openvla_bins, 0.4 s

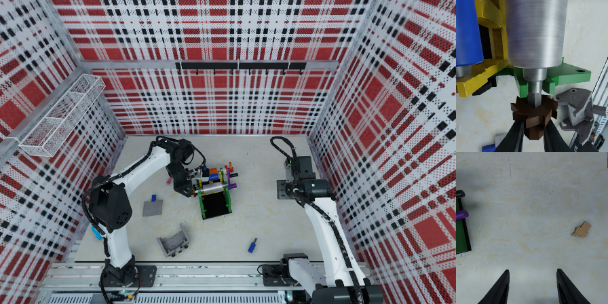R 225 146 763, -1 18 98, 100 -1 1, 50. L -166 172 835, 23 78 59, 24 54 -81, 20. Camera 879, 0 -65 -76

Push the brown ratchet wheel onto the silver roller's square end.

128 128 128 128 128 128 139 132 127 128 128 128 128 0
